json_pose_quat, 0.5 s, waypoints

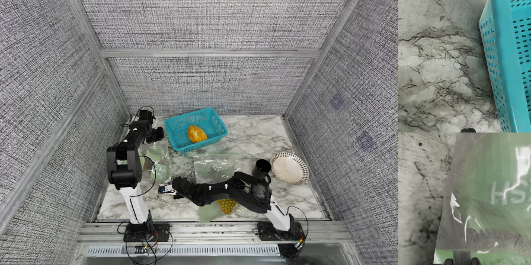R 226 216 22, 49 65 -58, 81 -11 57, 15. L 474 289 108, 41 -24 -88, 12 -94 31, 0. Camera -121 66 887, 63 0 -78, -1 -100 0
{"right": {"position": [0.226, 0.216, 0.022], "rotation": [0.035, -0.587, -0.666, -0.459], "gripper": 0.015}, "left": {"position": [0.474, 0.289, 0.108], "rotation": [0.143, 0.965, 0.092, 0.200], "gripper": 0.000}}

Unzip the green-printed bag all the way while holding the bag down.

{"right": {"position": [0.229, 0.216, 0.024], "rotation": [0.034, -0.594, -0.665, -0.452], "gripper": 0.012}, "left": {"position": [0.472, 0.289, 0.105], "rotation": [0.142, 0.967, 0.092, 0.193]}}
